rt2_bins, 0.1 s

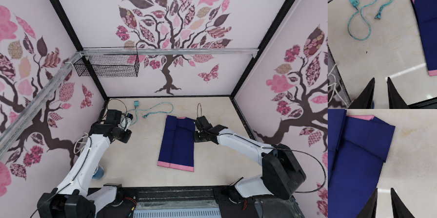R 311 -168 71, 42 1 -91, 9 -100 2, 28. L 288 275 163, 42 -7 -90, -39 -91 -11, 29. Camera -55 59 799, 64 -1 -77, -2 -100 -1

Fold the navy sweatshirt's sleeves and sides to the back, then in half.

0 129 131 127 128 127 126 180 128 133 129 125 129 126 178
